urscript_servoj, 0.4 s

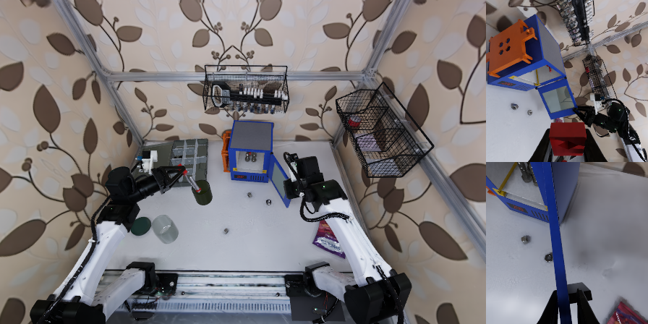R joints 15 67 67 -52 2 0, 300 -229 224, 60 13 -79, 24 -97 2, 17. L joints -3 54 46 -1 48 -60, 295 167 321, 62 -77 -11, -24 -32 92, 28. Camera -127 -61 895, 63 2 -78, 1 -100 -2
servoj([0.2687, 1.1683, 1.1663, -0.9081, 0.0404, 0.0060]) # right
rq_move(208) # right
servoj([-0.0492, 0.9465, 0.7958, -0.0218, 0.8301, -1.0485]) # left
rq_move(179) # left

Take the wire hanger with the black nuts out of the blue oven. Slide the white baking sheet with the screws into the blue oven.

servoj([0.1404, 1.1752, 1.1830, -0.9241, -0.1682, -0.2309]) # right
rq_move(210) # right
rq_move(255) # left
